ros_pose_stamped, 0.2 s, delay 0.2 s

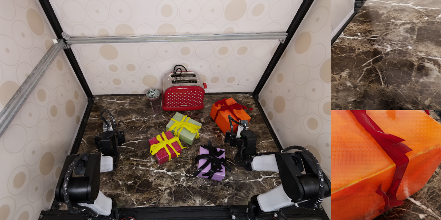R 377 -329 77, 87 -23 -44, -20 -97 11, 97. L 387 363 85, 86 31 -40, 29 -95 -11, 97. Camera -121 77 877, 64 -2 -77, -3 -100 0
right_pose: {position: {x: 0.3766, y: -0.3288, z: 0.0769}, orientation: {x: 0.845, y: -0.056, z: 0.521, w: 0.102}}
right_gripper: {position: 0.0965}
left_pose: {position: {x: 0.3871, y: 0.3630, z: 0.0853}, orientation: {x: -0.832, y: -0.093, z: -0.533, w: 0.124}}
left_gripper: {position: 0.0968}

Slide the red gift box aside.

right_pose: {position: {x: 0.3615, y: -0.3211, z: 0.0920}, orientation: {x: 0.857, y: 0.022, z: 0.511, w: 0.061}}
left_pose: {position: {x: 0.3798, y: 0.3396, z: 0.0943}, orientation: {x: -0.855, y: -0.018, z: -0.510, w: 0.095}}
